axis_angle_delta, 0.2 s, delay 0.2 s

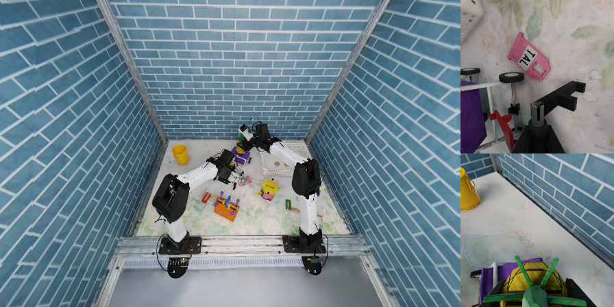R 539 -10 189, 55 63 -54, 76 -65 2, 60. L 334 53 101, 29 -36 -89, -79 42 -44, 16. Camera -138 74 864, 65 -1 -76, -1 -100 1

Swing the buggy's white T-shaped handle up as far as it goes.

right position: -0.4 -0.2 0.9; rotation: 0.12 -0.99 -0.05 0.9; gripper: 4.8
left position: 0.7 -0.3 0.3; rotation: -0.64 -0.76 -0.08 0.5; gripper: 0.6
